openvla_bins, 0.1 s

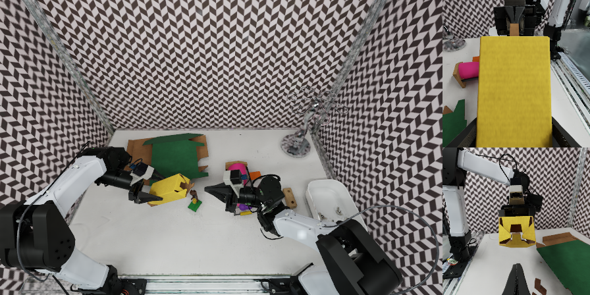R -40 132 611, -99 -14 1, 11 -76 64, 0. L -196 136 644, 93 30 20, -11 77 -63, 64. Camera 797, -1 -64 -77

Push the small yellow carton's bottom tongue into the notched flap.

128 129 128 129 129 128 1 128 128 128 128 128 128 162
